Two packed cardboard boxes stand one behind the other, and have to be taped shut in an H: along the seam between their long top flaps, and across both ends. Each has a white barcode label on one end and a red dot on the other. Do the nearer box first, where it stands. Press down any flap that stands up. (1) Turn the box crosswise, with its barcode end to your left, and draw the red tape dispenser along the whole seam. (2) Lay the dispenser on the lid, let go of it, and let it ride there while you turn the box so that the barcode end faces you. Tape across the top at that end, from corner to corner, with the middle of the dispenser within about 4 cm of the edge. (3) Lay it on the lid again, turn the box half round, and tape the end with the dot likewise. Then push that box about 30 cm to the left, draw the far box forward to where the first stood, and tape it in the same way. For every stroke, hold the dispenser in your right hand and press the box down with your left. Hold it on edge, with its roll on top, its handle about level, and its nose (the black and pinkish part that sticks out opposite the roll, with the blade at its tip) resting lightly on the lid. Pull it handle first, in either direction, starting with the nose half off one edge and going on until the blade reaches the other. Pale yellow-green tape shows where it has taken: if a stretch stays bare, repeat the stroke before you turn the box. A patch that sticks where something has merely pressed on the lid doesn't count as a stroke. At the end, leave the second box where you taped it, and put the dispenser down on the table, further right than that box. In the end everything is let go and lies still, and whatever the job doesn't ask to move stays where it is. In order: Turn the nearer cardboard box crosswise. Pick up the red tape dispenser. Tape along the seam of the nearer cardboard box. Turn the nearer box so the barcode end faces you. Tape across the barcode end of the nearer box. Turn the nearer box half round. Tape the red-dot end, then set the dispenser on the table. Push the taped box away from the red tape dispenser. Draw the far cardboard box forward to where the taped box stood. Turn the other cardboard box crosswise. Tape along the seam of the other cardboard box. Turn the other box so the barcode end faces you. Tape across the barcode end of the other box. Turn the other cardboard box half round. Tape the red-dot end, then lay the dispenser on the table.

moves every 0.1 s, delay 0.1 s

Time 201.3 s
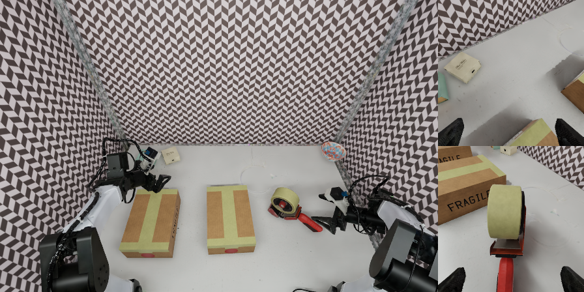C546 R585678347425545548553497585093 L441672380547556568581501442093

R504525484486499493500
R505526485487499493500
R505526486487498492500
R506526486488498492500
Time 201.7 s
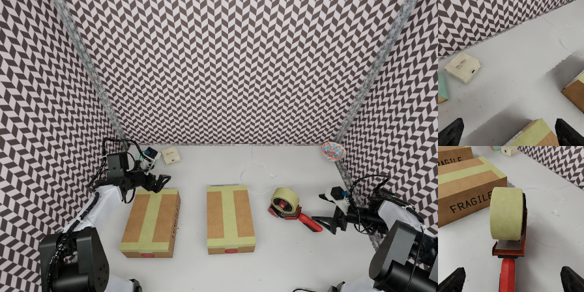C546 R585677347424545548553498585093 L441672380547556568581501442093

R506526487488499492500
R506525488489499492500
R505522490491499493500
R504518491492499494500
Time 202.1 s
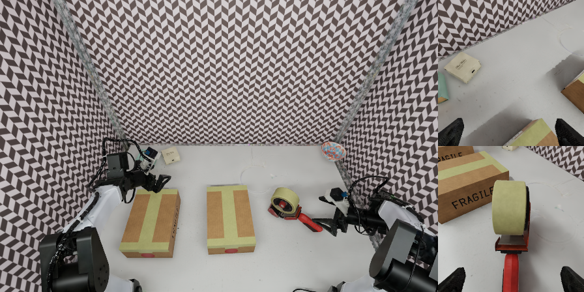C546 R585680345425548545552501585093 L441672380547556568581501442093

R503514493494499495500
R502510495496499496500
R501506497498499498500
R500503498
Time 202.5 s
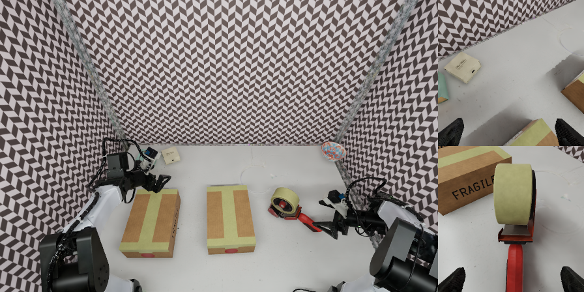C546 R586683343427554542552504586093 L441672380547556568581501442093

R500500500
hold
hold
hold
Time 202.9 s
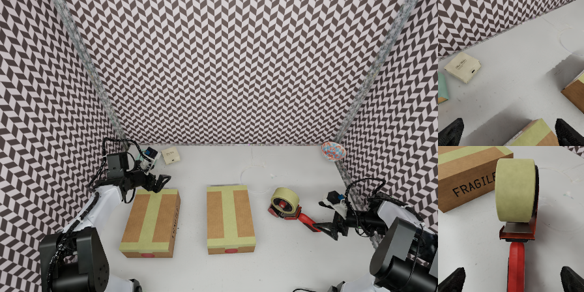C546 R586684343427554541551504586093 L441672380547556568581501442093

hold
R500498501
hold
hold
R500498501
R500499501
R500498501
R500499501
R500499501
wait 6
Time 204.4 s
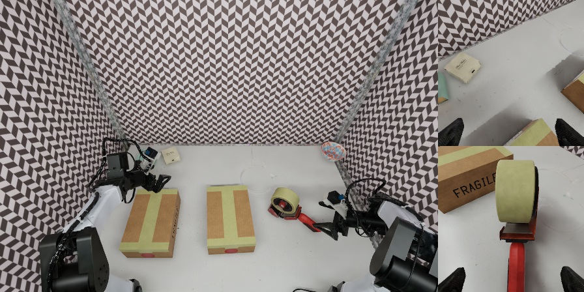C546 R586684343426554541551504586093 L441672380547556568581501442093

done
